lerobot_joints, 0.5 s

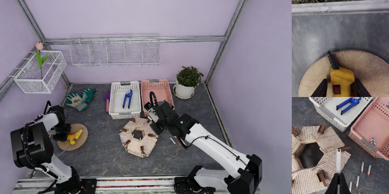R joints 42 69 64 -47 7 -5, 254 -102 206, 53 33 -78, 66 -74 13, 6. L joints 20 96 56 -44 -14 -67, 263 445 24, 0 26 -96, 100 -3 0, 45. Camera -136 -53 874, 64 -1 -77, -2 -100 0
{"right_j1.pos": 42.5, "right_j2.pos": 68.9, "right_j3.pos": 64.3, "right_j4.pos": -47.1, "right_j5.pos": 6.9, "right_j6.pos": -5.1, "right_grip.pos": 6, "left_j1.pos": 20.4, "left_j2.pos": 95.8, "left_j3.pos": 55.7, "left_j4.pos": -43.9, "left_j5.pos": -14.5, "left_j6.pos": -67.0, "left_grip.pos": 48}

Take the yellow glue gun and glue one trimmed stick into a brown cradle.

{"right_j1.pos": 42.5, "right_j2.pos": 68.9, "right_j3.pos": 64.3, "right_j4.pos": -47.1, "right_j5.pos": 6.9, "right_j6.pos": -5.1, "right_grip.pos": 0, "left_j1.pos": 20.4, "left_j2.pos": 96.1, "left_j3.pos": 55.6, "left_j4.pos": -43.4, "left_j5.pos": -14.5, "left_j6.pos": -67.0, "left_grip.pos": 0}
